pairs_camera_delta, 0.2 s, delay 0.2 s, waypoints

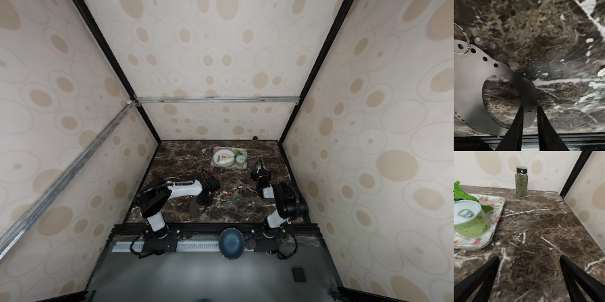R 244 147 960, 16 -38 91, 99 1 -17, 95. L -136 354 862, -2 69 72, 99 11 -7, 19. Camera 903, 0 -64 -77

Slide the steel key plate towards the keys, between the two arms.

R: position x=+0 y=+0 z=+0 | L: position x=+30 y=-10 z=-5 rotation rx=+2.2 ry=+6.4 rz=-2.6 grip=-19
